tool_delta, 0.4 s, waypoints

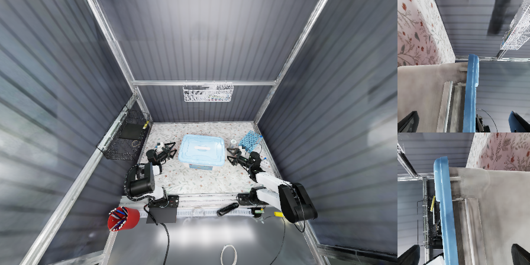R 216 742 404, -76 19 62, 14 98 -13, 92. L -187 736 455, 68 7 73, 5 -100 6, 91. Camera 902, 0 77 63, 100 0 0

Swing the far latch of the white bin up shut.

R494486525502504500501 L471502522500500500501
